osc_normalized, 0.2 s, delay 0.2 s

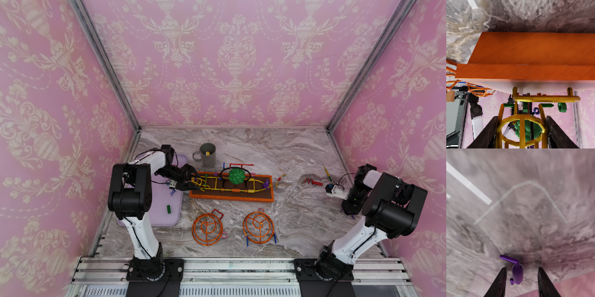R 226 -493 18, -12 -15 -98, 73 -68 2, 34. L 321 172 87, -5 -77 -63, 100 -6 -1, 51. Camera -120 58 882, 63 0 -78, 0 -100 0

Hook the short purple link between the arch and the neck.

[-0.002, 0.000, -0.001, 0.000, 0.000, 0.000, 0.30, 0.000, 0.000, 0.000, 0.000, 0.000, 0.000, 0.80]
